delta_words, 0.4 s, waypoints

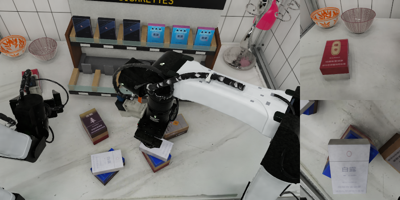R 43 584 324, -1 100 2, 40 -1 92, 83. L -332 640 479, -32 29 90, 95 10 31, 92. Camera 742, 4 80 59, 100 -5 0

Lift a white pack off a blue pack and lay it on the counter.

R left 31 down 13 away 15 tipaway 9 tipleft 19 open 1 L right 0
